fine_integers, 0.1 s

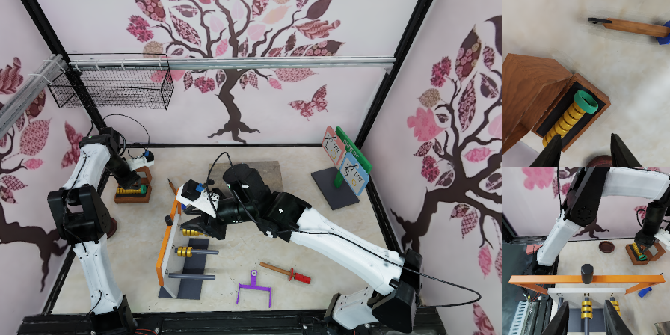R 178 89 342, 6 92 -39, 100 -7 0, 34. L 466 373 108, 16 -9 -98, -77 -63 -7, 47. Camera -124 -51 889, 64 -2 -77, -2 -100 0
17846,8916,34161,-15626,-14549,-10268,3436,46637,37283,10787,28093,-13420,2932,4652

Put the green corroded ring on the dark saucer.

17845,8915,34148,-15629,-14552,-10275,3408,47616,37155,11595,26599,-17246,2813,4738
